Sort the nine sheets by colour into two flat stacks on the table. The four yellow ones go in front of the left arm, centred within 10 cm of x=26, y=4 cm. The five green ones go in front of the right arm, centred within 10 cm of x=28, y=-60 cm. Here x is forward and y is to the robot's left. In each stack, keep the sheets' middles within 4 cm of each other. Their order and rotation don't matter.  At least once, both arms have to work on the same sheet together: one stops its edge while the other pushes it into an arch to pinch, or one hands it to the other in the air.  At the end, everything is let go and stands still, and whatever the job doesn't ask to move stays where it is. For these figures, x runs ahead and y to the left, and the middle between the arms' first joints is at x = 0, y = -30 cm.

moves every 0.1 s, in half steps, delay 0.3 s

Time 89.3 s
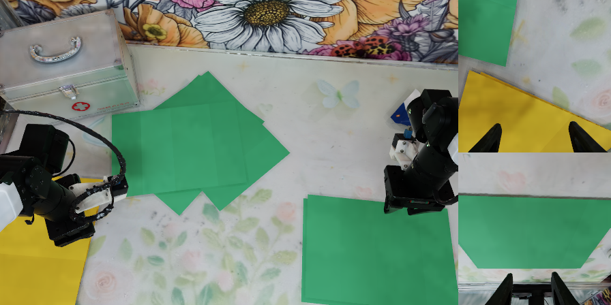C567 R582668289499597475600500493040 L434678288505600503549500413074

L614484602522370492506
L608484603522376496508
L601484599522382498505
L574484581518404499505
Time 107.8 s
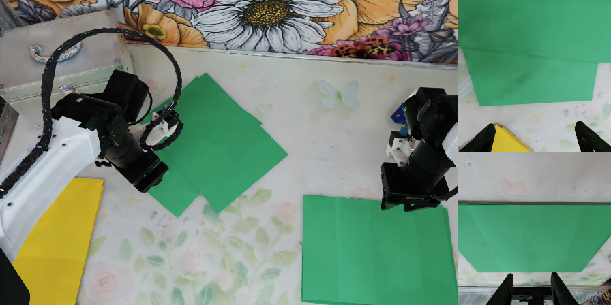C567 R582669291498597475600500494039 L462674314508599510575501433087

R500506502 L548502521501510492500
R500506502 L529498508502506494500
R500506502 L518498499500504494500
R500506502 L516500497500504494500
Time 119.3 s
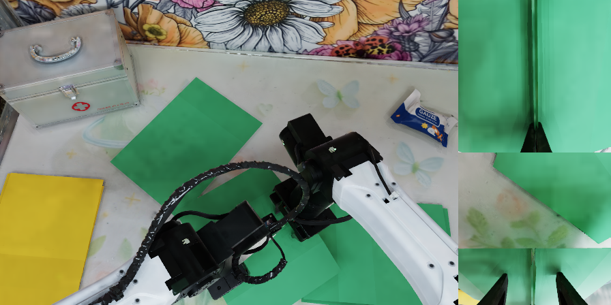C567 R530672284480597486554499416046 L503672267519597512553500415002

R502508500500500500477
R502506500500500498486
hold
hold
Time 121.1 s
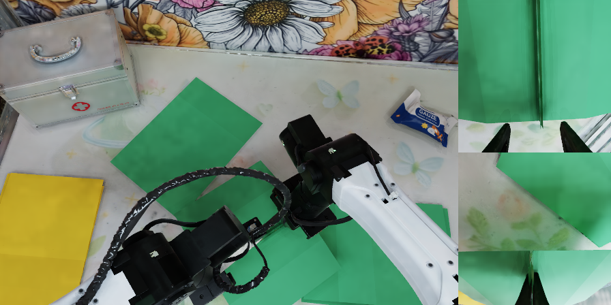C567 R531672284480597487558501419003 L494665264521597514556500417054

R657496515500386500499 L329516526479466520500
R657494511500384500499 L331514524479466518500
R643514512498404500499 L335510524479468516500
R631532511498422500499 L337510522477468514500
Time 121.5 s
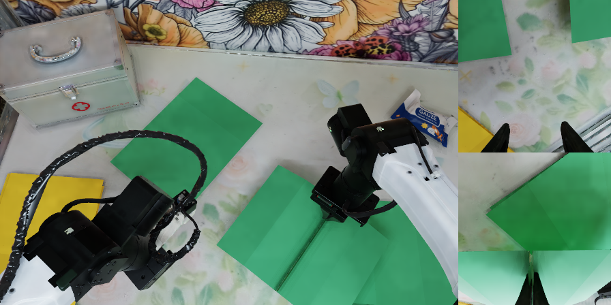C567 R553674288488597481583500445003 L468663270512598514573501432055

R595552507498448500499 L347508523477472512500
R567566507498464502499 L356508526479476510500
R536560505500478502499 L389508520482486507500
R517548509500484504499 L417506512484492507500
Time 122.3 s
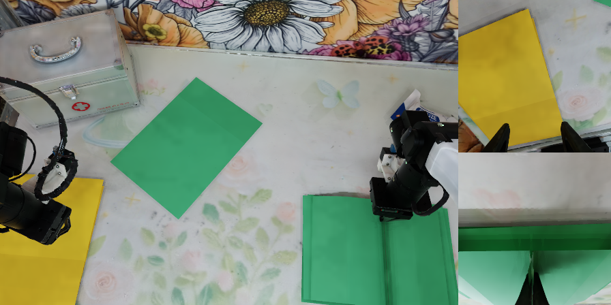C567 R582685290499597477600499491005 L423664282501600504593501463055

R504488500500496502517 L490506495490500503500
R504470500500496502507 L490506495490498503500
R481448509504490502516 L492506495492498503500
R457426519510484503512 L494504494
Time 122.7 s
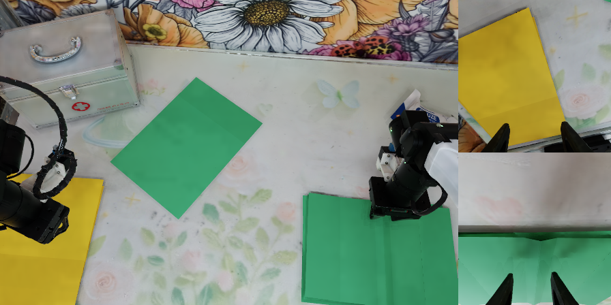C567 R582685291499598478600499492041 L423664282500600503592501461055

R412432536522470504514 L498502496
R371442545530456504508
R343458553537448507510
R335466570543446511506
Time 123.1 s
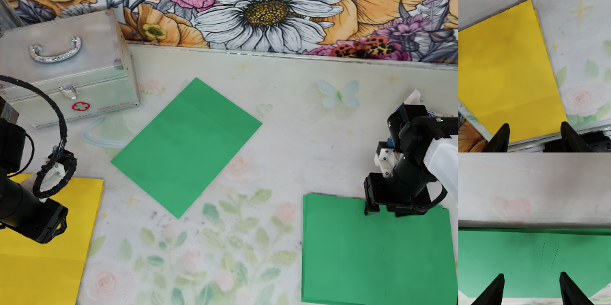C567 R579681293500598480600499496059 L422665281499600500592501462055

R335470582547448515510
R336474588547448519507
R332484590546448521510
R328494587542446523506
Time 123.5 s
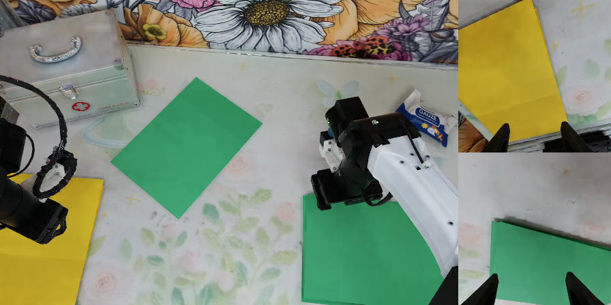C567 R554678298502600493597500524072 L422665281499600499592501462055

R325496583538444525509
R322490585538442529507
R321484581536444531509
R325484577532446534506
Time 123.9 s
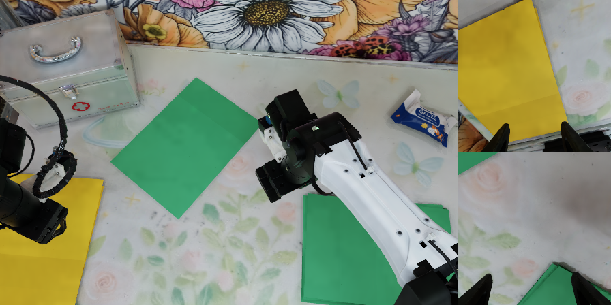C567 R529676308494599512587499550083 L422665281499600499592501462055

R358484558524458528500
R389486544518468523500
R435486523509480515500
R465486511505488512500
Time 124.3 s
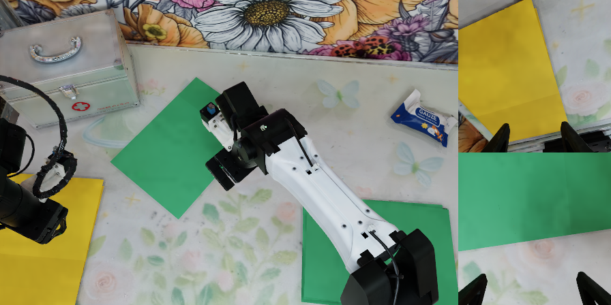C567 R503677319477594524571499570093 L422665281499600499592501462055

R482488501501492508500
R486490501501494508500
R484490501501494508500
R484488503503494508500
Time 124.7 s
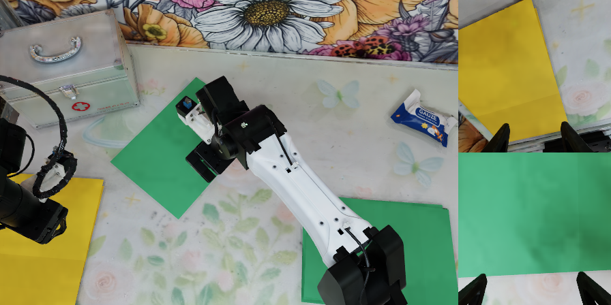C567 R494677324471592527565499576093 L422665281499600499592501462055

R486490505502494506500
R488492505502496506500
R492494505
hold
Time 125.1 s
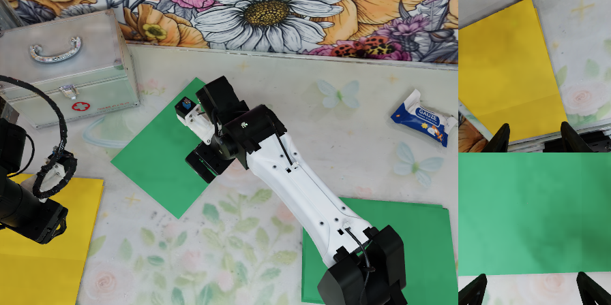C567 R493676323469592526564500577093 L422665281499600499592501462055

hold
hold
R500504502
R502504502
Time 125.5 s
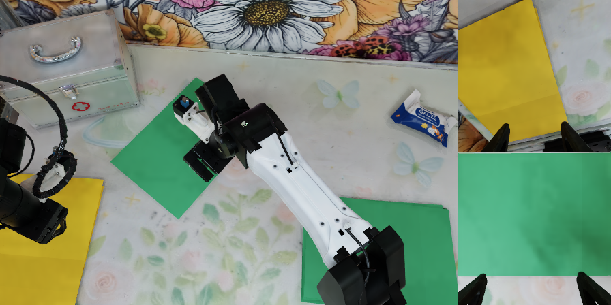C567 R492675323467591526562501578093 L422665281499600499592501462055

R502504500
R502504500
R504506498
R504506498
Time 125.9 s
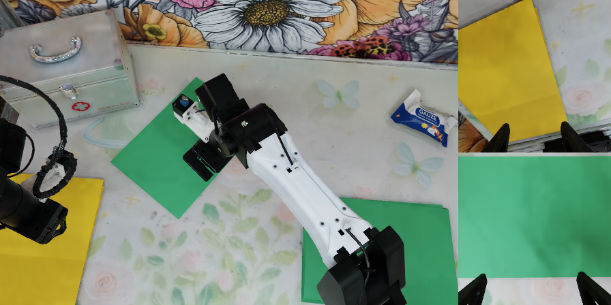C567 R492675324466590526562501578093 L422665281499600499592501462055

R504504498
hold
hold
hold
R496514504
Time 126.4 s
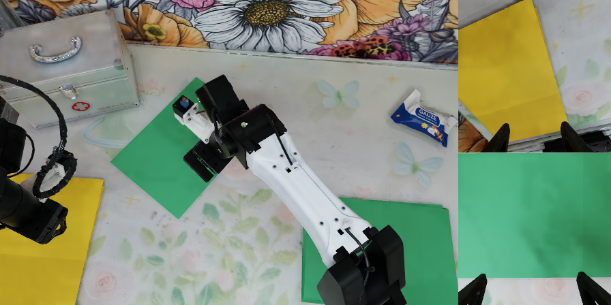C567 R492676324466591526562501578093 L422665281499600499592501462055

R492532507
R487562511
R483588511
R486586507498498498500
R488568503
R490534503502498500500
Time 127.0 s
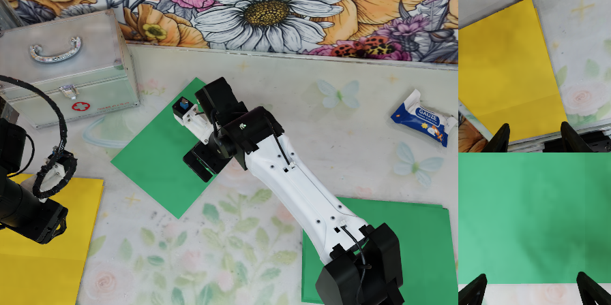C567 R491680325466590526562501578093 L422665281499600499592501462055

R490514501502500500500
R494510498
R494510496
R494510496
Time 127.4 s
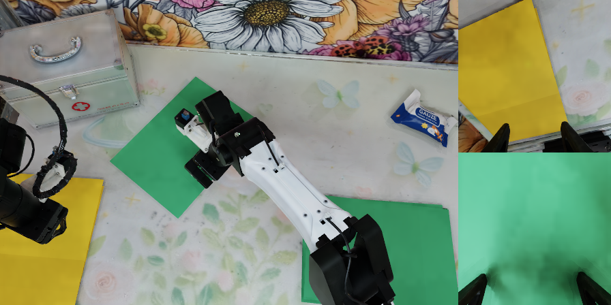C567 R491690325467591524562501578093 L422665281499600499592501462055

R494510496
R496510496500500498493
R496510496500500498493
R496510494500500498490
R498510494498500498494
R500510494498500498489
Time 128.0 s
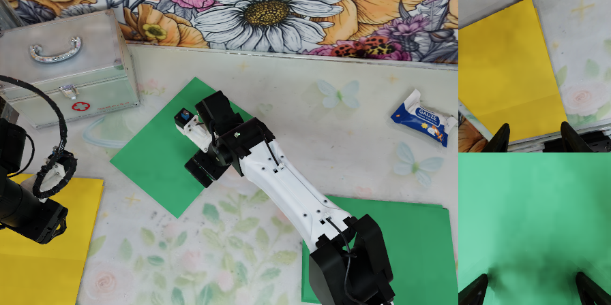C567 R491691325467591525562501578089 L422665281499600499592501462055

R504510496498500498491
R504510496498500498487
R506510494496500498491
R506510494496500498484
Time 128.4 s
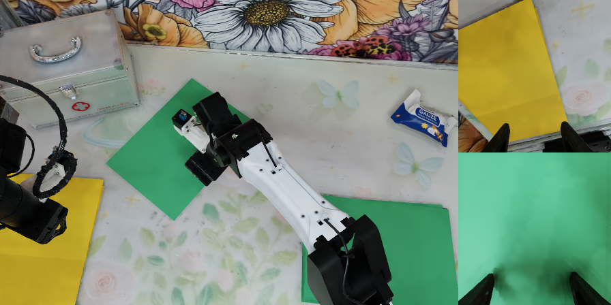C567 R490691325467591526562500579076 L422665281499600499592501462055

R506510494496500496489
R506510494496500496482
R506510494496500496488
R508510493496500496479
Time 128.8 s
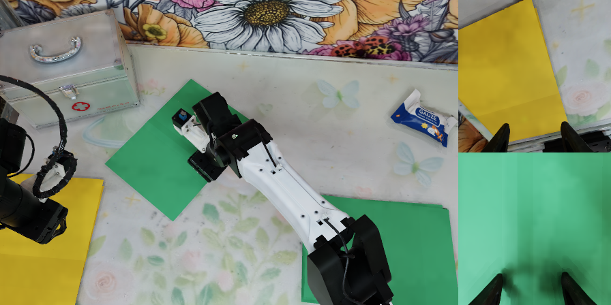C567 R490691325467591526562500579058 L422665281499600499592501462055

R510510497496500496485
R510510499498502496475
R510508499498502496483
R510510499498502496479
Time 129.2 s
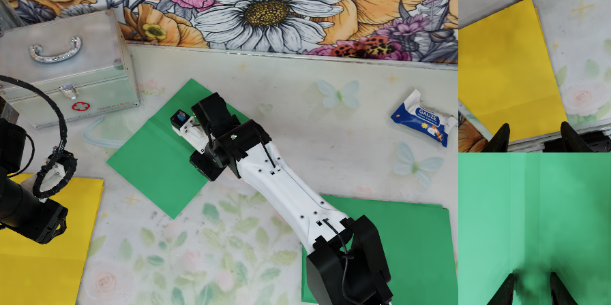C567 R489691325466591525561501579034 L422665281499600499592501462055

R508508497498500498487
R508510495
R506510496
R502502496
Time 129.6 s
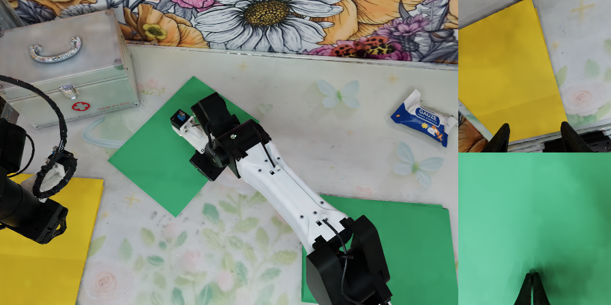C567 R489691325466591525561501579002 L422665281499600499592501462055

R500496498500500500500
R500472498502500502500
R502448498
R507416489
R513384481
R511372485508500505500
R504358494513500511500
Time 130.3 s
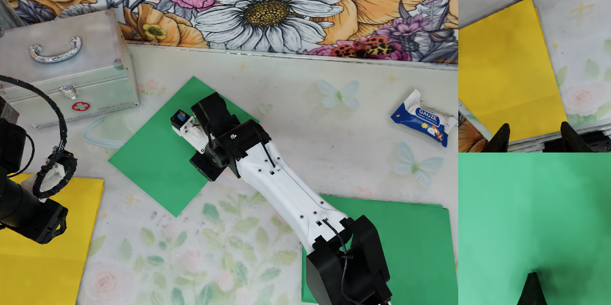C567 R489691324467591524561501579000 L422665281499600499592501462055

R493364511519500515500
R483374519521498519500
R480390524523498518500
R476392528523498518500
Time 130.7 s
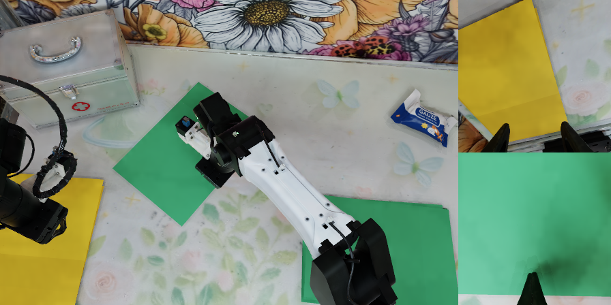C567 R494688318474595517562503578000 L422665281499600499592501462055

R474392528526498520500
R476392530526500520500
R476396530526500520500
R478414526521500517500
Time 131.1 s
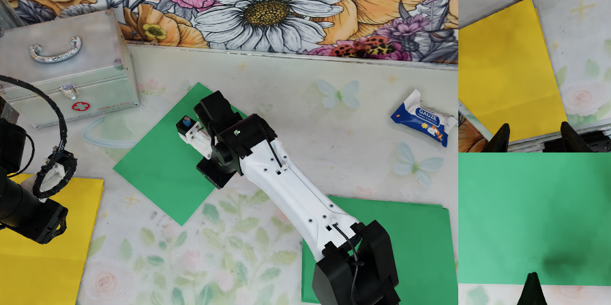C567 R495686317475595516562504578000 L422665281499600499592501462055

R485448515513498511500
R490484507504498506500
R496502502
R496504498
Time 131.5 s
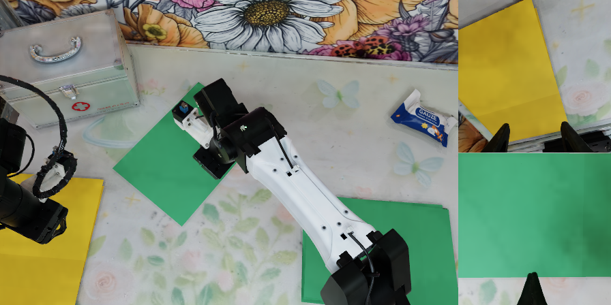C567 R493674321468591525562500579000 L422665281499600499592501462055

R498506498
R498506498
R500506498
R500506498
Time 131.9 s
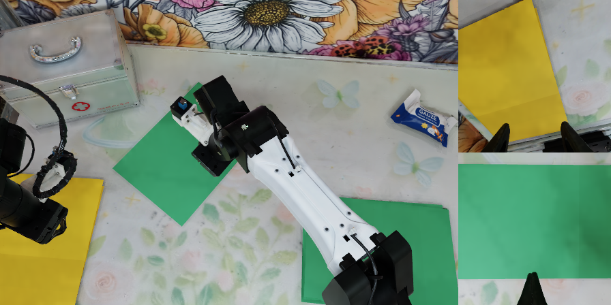C567 R492672321466590526562500579000 L422665281499600499592501462055

R502506500
R502506500
R502506500
R500506498
R502512498498502498514
R502518500496502496509
R504528500496502494524
R504540500493502492516
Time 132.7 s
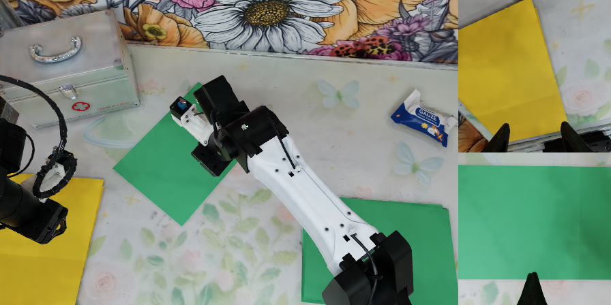C567 R492672321466590526561500579002 L422665281499600499592501462055

R506554498491502491528
R508562497491502489519
R510562495491502489528
R512558497493502488519
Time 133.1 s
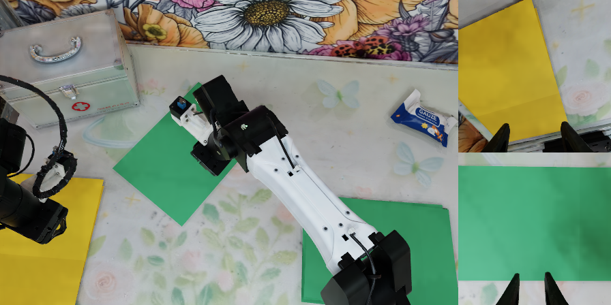C567 R491673322466590526561500579031 L422665281499600499592501462055

R512556499493502488528
R512560499493502488519
R512564499493502488523
R512560501495502488514
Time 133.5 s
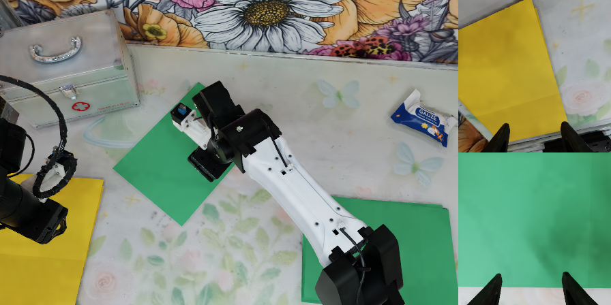C567 R491679321468592523561501579067 L422665281499600499592501462055

R512554501495502488508
R512554499497502490500
R514548499497502490500
R514542495497502490500
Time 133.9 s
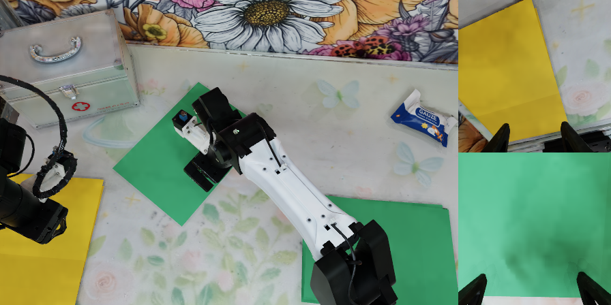C567 R492686321471594520561502579094 L422665281499600499592501462055

R514536495497502490500
R514534495495502490500
R516534495495502490500
R516534495495502490500
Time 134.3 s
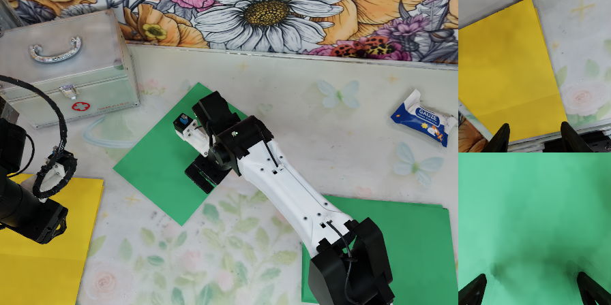C567 R492689321472594519561502579094 L422665281499600499592501462055

R514530495495502490492
R514530495495502490492
R512526495495502492490
R512522493496500494494
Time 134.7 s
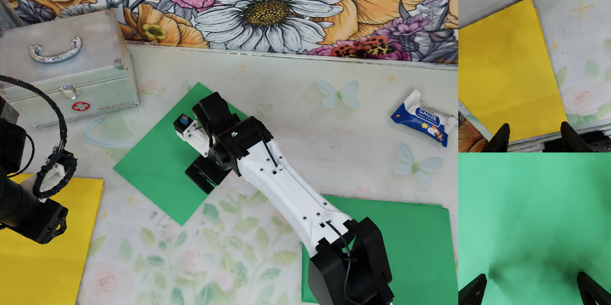C567 R493690321472594519561502579093 L422665281499600499592501462055

R509520489494500494489
R507520489494500496491
R507520487494500496487
R507520489496500496491
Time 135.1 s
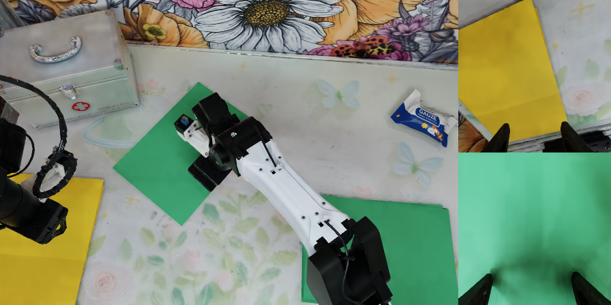C567 R493691321474594520562500579080 L422665281499600499592501462055

R507520489494500496484
R507520489494500496488
R507520489494500496482
R507520487494500496488
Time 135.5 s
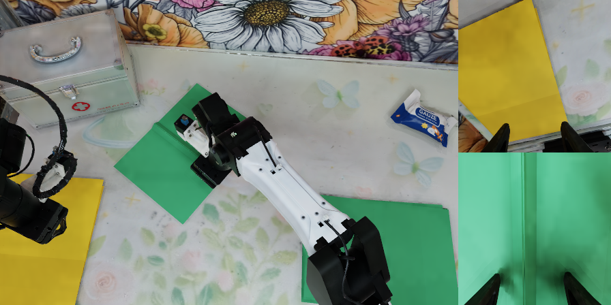C567 R493691322474594521562500579064 L422665281499600499592501462055

R507520487494500496479
R507520487494500496485
R509520487494500496476
R509520487494500494483
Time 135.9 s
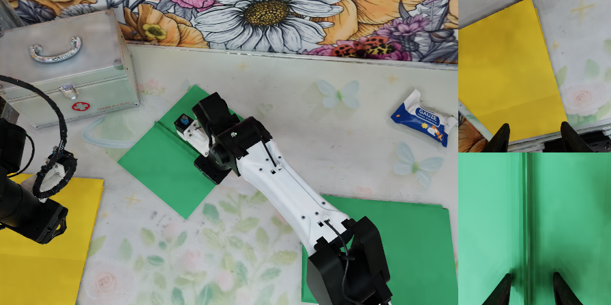C567 R493691322474594521562500579041 L422665281499600499592501462055

R511520487494500494478
R511520485494500494487
R513522487494500494500
R513522487494500494500
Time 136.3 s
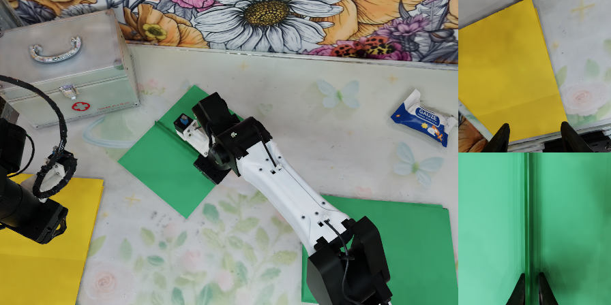C567 R493691322473594521561500579009 L422665281499600499592501462055

R511520487494500494500
R511522485494500494500
R511522485494500494499
R511522487494500494499
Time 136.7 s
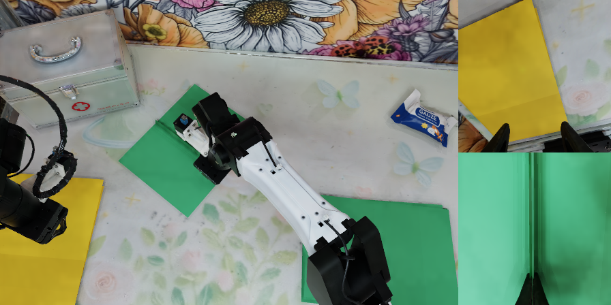C567 R492691322473594521561500579002 L422665281499600499592501462055

R511522487494500494499
R511522487494500494499
R511522487494500494499
R511522487494500494499
R511522485494500494499
R511520485494500494499
R511522487493500492499
R511514489494500494499
R509506491496500496499
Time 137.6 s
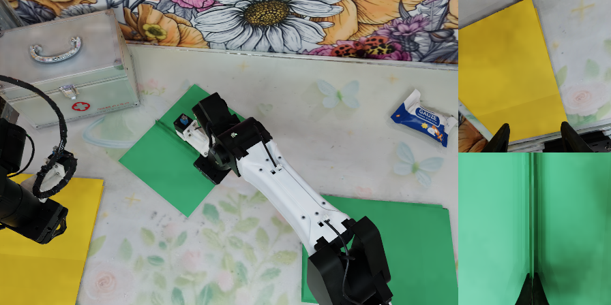C567 R492691322472594521561500579003 L422665281499600499592501462055

R507482491
R505460492498500498499
R513424483
R518392477
R520380474
R518370477
R509380489511502507499
